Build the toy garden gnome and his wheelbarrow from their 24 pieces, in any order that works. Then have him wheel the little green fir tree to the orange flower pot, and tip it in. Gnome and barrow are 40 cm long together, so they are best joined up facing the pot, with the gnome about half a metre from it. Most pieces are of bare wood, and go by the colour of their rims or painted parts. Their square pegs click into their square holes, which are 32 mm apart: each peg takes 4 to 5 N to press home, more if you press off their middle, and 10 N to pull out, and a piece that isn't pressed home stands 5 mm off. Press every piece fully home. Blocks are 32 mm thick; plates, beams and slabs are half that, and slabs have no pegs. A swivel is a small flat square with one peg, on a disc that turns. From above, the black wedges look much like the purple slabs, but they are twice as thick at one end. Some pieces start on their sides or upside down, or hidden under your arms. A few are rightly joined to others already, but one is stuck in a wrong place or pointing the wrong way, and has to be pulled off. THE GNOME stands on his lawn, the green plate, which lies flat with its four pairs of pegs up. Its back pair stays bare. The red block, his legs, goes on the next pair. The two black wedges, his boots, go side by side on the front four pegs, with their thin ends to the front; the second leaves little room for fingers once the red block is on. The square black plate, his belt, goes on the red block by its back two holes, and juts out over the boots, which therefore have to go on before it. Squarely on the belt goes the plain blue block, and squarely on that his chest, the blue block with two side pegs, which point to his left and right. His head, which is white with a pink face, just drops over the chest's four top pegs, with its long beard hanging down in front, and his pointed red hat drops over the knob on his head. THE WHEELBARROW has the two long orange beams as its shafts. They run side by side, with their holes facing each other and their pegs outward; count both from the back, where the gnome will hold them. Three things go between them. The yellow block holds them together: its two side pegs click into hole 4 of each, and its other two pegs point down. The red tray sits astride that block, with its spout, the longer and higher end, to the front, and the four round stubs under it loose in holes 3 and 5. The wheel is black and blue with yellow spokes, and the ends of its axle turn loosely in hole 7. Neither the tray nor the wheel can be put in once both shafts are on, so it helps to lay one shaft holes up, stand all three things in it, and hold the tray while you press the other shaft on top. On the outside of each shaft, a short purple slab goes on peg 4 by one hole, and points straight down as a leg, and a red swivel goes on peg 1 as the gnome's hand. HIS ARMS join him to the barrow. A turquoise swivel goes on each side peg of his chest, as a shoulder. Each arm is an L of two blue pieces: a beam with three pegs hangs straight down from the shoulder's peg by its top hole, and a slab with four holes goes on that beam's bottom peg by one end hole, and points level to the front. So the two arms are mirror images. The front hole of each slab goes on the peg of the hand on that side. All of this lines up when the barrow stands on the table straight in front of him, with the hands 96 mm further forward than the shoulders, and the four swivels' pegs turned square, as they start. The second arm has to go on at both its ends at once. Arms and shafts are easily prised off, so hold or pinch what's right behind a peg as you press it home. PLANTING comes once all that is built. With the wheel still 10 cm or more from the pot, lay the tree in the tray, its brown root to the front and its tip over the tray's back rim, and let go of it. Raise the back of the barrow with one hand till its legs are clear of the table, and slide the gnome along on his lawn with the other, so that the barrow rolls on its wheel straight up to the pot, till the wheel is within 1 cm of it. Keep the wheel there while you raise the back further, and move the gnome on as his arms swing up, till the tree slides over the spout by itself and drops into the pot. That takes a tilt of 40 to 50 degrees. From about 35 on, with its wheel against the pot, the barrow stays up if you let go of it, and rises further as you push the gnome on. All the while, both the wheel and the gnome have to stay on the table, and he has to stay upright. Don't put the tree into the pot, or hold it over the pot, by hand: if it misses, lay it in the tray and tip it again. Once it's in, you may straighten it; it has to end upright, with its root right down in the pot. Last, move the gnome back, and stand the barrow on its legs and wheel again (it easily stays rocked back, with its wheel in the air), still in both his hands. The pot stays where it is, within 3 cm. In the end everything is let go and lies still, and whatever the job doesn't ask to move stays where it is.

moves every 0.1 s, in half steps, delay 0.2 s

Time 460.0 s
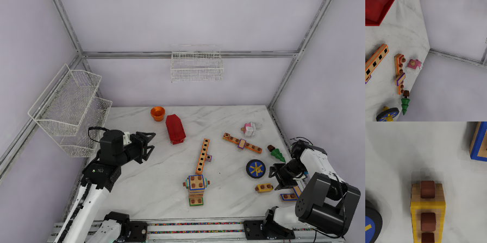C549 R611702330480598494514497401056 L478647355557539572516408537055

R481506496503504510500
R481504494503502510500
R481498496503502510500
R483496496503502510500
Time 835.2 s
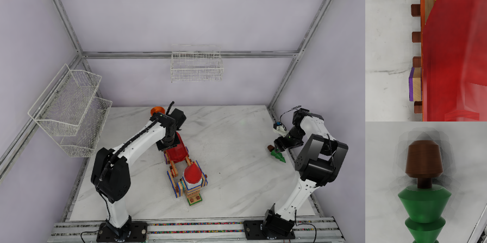C549 R637699374503600504596496528073 L489683368494597524594498534027

hold
hold
hold
hold
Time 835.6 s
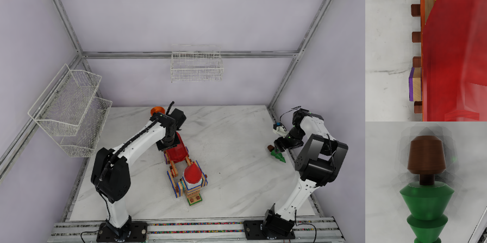C549 R637699373503600503596497529073 L489683368494597524594498534027

R496522501
R494540503498498500500
R495546505
R502542514
R504534518506500497500
R504528518507500495500
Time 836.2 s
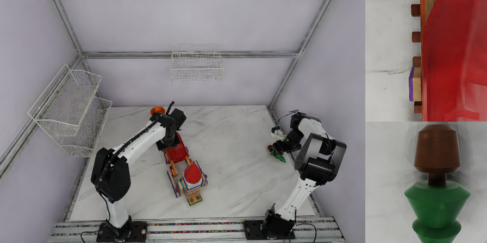C549 R636705371501600498596500529073 L489683368494597524594498534027

R502524516506500497500
R502516516506500497500
R502514518506500497500
R502516514
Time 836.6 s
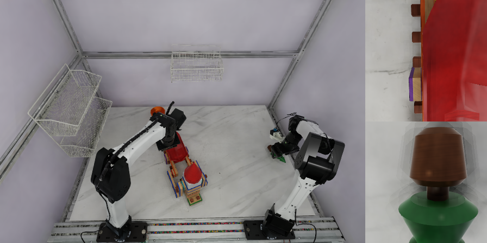C549 R636709371501600499596499529073 L489683368494597524594498534027

R500520512
R500522512
R500514512
R502508514
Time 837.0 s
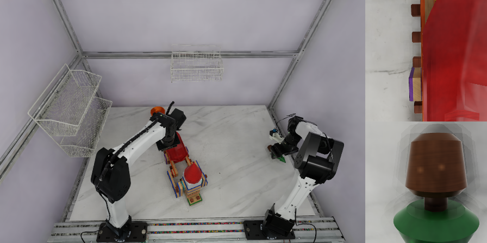C549 R637712371502600499596498529073 L489683368494597524594498534027

R500504512
R500502512
R499502510
R499502510
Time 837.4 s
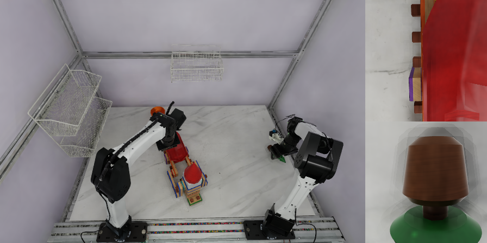C549 R637713372502600500596498529073 L489683368494597524594498534027

R499502510
R499502510
R499502510
R499502510
R499502508
R499502506
R499502504
hold
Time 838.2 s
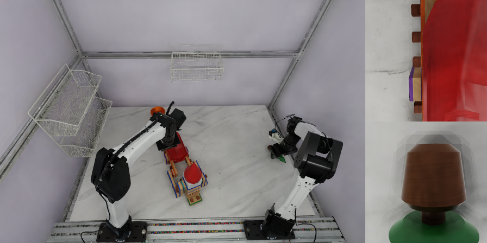C549 R637713373502600501596497529073 L489683368494597524594498534027

hold
R500500500500500500495
R500500500500500500495
R500500500500500500490
R500500500500500500490
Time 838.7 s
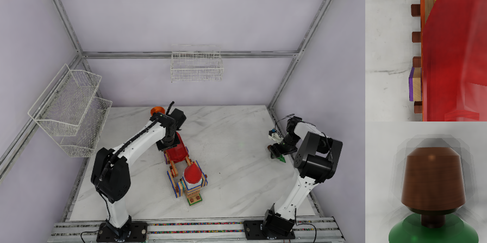C549 R637713373503600501596497529069 L489683368494597524594498534027

R500500500500500500490
R500500500500500500490
R500500500500500500490
R500500500500500500490
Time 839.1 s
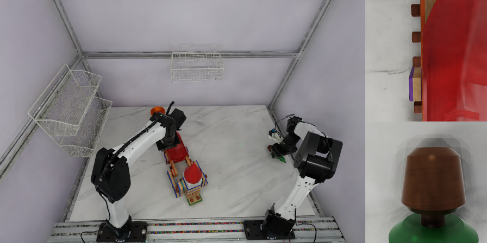C549 R637713373503600501596497529056 L489683368494597524594498534027

R500500500500500500490
R500500500500500500490
R500500500500500500490
R500500500500500500490
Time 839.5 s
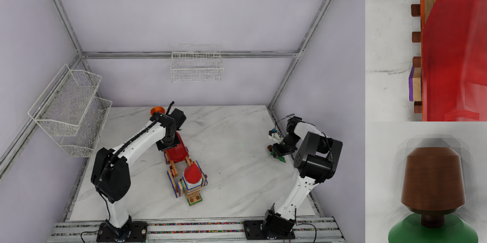C549 R637713373503600501596497529041 L489683368494597524594498534027

R500500500500500500495
R500500500500500500495
R500500500500500500495
R500500500500500500505
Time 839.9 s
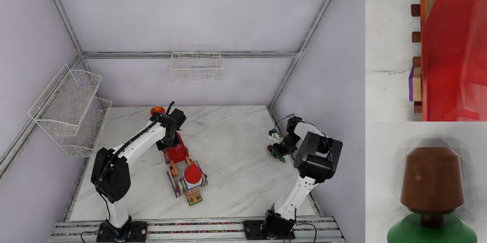C549 R637713373503600501596497529041 L489683368494597524594498534027

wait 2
R500490500 L474486501505494495500
R500480500 L448472505511488489500
R500470502 L432462505516486484500
R497454506 L420460504520484481500
R493440511 L428466501520486481500
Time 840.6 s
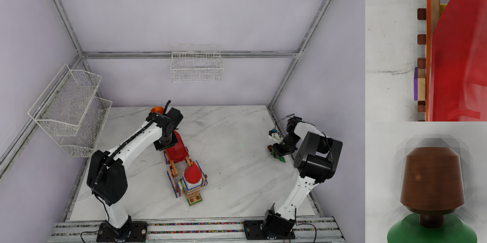C549 R637713373503600501596497529041 L484680368496596527592493538027

R492436515 L441478499518490484500
R471438526506500497500 L441480497520492485500
R450438537508500497500 L439478496522492485500
R447442539510502497500 L445480495521492487500
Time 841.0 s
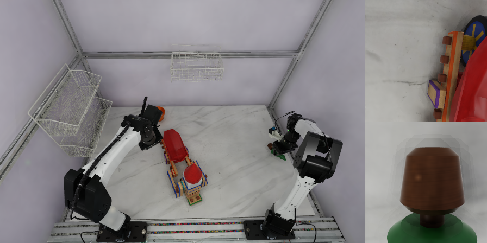C549 R636709374502600500595498530041 L471672367501593538587480546027

R439446542512502498500 L449478496525492489500
R439450542512506498500 L453484494525494491500
R435452545512506498500 L449488492523492491500
R427450548514506498500 L448484491527492492500
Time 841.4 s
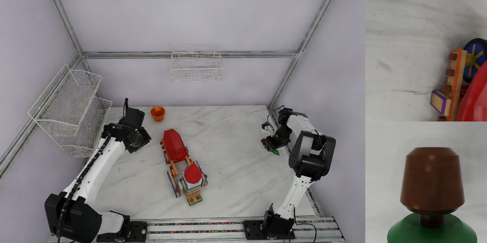C549 R626705379503600501594496533041 L461667364504587549581469550027

R425454544512506498500 L453484492529492492500
R426460538510506499500 L454486490528494494500
R426462536510506499500 L472490500520498495500
R425468532510506501500 L489498511512502498500
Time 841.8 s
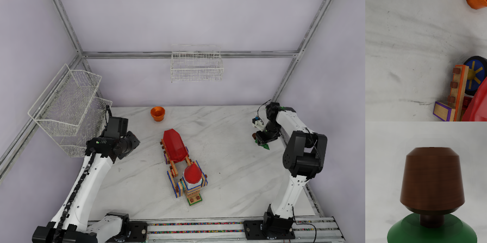C549 R613700386504600505594494535041 L451664359503580560575459551027

R425470530510508501500 L504508518506506499500
R423470526510508501500 L504514516
R421466526510508501500 L504512514
R420466524510506503500 L502510514
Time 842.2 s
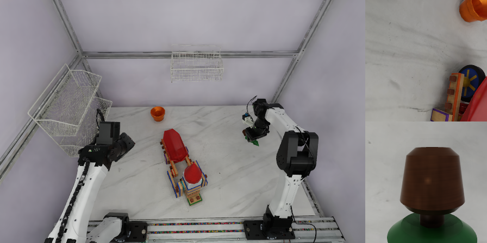C549 R600698390504600508593493536041 L448661358503576565574454550027

R420466522510506503500 L502510514
R421466516510508503500 L502510514
R421468514510508503500 L500510514
R419466510511508505500 L500510514
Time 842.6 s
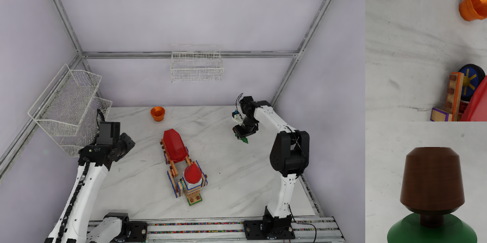C549 R585695392503599511593493537041 L448662358503576565574454549027

R418466508511506505500 L502510514
R420466508511506505500 L500510514
R420466504511506505500 L500510514
R418466503511508507500 L500510514
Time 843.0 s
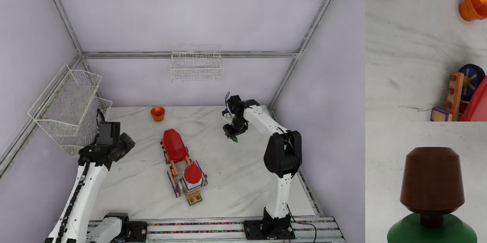C549 R571693392502599514592493538041 L448662359503576565574454549027

R419466498511508507500 L500510514
R419464496511508507500 L500510514
R419464494511506507500 L500510512
R420464492511506507500 L501510508
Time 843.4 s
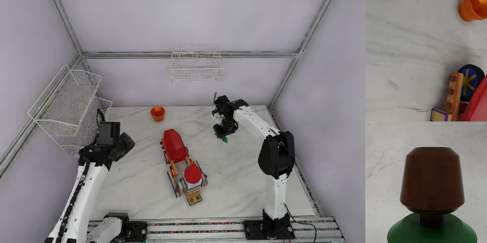C549 R557691390499599516592494539041 L448662359504575566574454549027

R422466488511506507500 L501506506
R421466484511508509500
R423466484511508509500
R423464482509508509500
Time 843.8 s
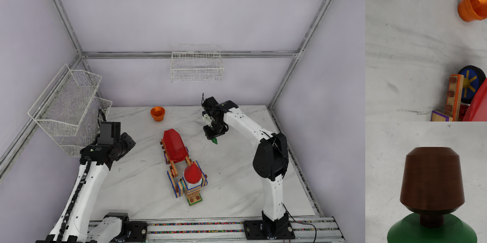C549 R543688386497598518592496540041 L448663360504575566575454548027

R423462482509506511500
R425462479509506511500
R426464471509506511500
R425464469509506511500
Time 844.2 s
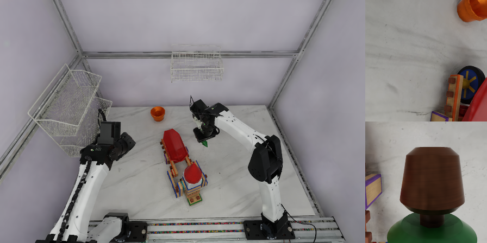C549 R530686381493598520591498541041 L448663360504575566575454548027

R427464469509506511500
R427464467509508511500
R429464467507508511500
R435466468507508511500
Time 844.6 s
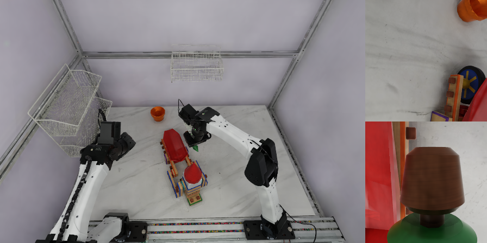C549 R517683372489597521591501542041 L448663360504575566575454548027

R453470482507508509500
R463478491505508505500
R467482498504508503500
R472484502504508503500
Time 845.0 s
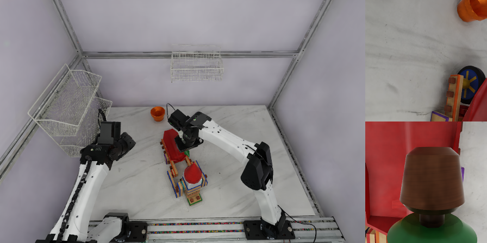C549 R508682366487597521590503543041 L448663360504575566575454548027

R480492503502506500500
R485496508
R488496516502506498500
R490498513
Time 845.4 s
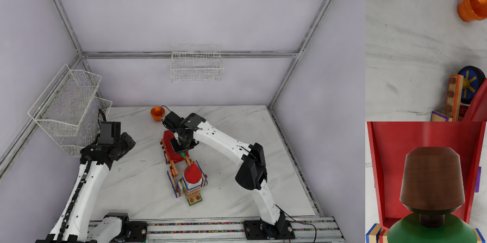C549 R504684365488597520591503541041 L448663360504575566575454548027

R488494514502504498500
R491494509
R489492509502502498500
R493490507
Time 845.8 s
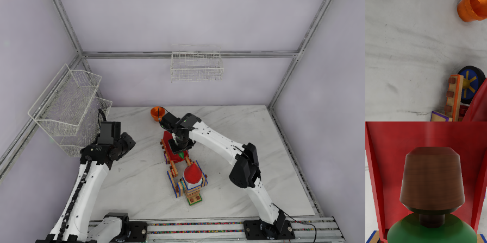C549 R502687366491598518591501541041 L448663360504575566575454548027

R495486507
R501484504504504501500
R499480506506504503500
R499480508506504503500
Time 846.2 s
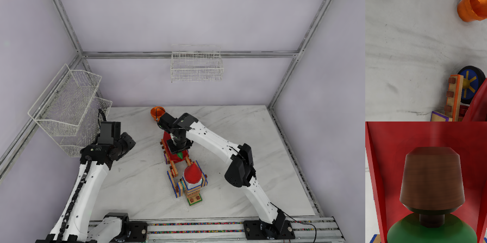C549 R501688366493598516591500541041 L448663360504575566575454548027

R499480508506502503500
R499480508506502503500
R499480506506502503500
R499480508506502503500
R499480508506502503500
R499480508506502503500
R499480508506502503500
R499480508506502503500
R499480506506502503500
R497480506506502503500
R497482504504502503500
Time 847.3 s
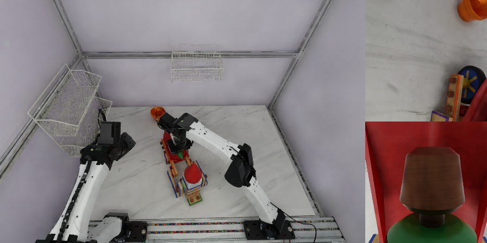C549 R502688366493598516591500541041 L448663360504575566575454548027

R497482504504502503500
R496482502
R498486502
R498486502
